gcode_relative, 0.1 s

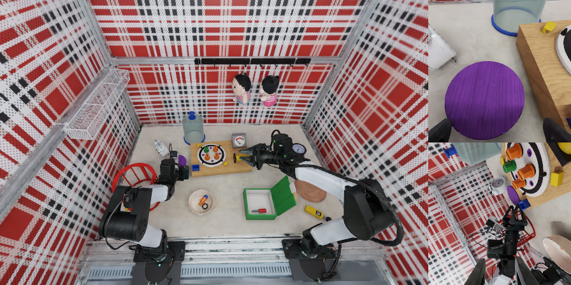R 339 -50 204, 37 86 -34, -46 -15 -87, 31. L 372 266 66, 83 -7 -55, -8 -100 0, 93. Camera -140 91 837, 66 -2 -75, -2 -100 1

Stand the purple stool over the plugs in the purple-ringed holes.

T1 G91 G1 X0.0 Y0.0 Z0.0 A0.0 B0.0 C0.0 S32.1
T2 G91 G1 X-0.4 Y0.1 Z-0.7 A0.0 B0.0 C0.0 S93.6
